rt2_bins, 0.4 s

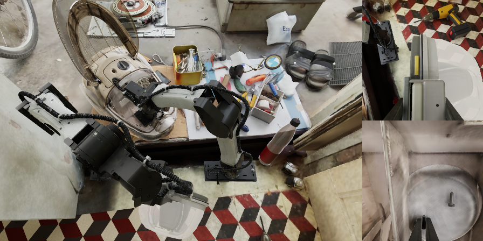R 208 118 55, 13 18 -97, 71 -70 -3, 6. L -119 5 279, -17 -57 -80, -96 27 1, 42. Camera -196 -11 842, 46 -2 -89, 1 -100 2

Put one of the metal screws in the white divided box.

0 127 120 188 128 124 128 253 128 128 128 128 128 128 192
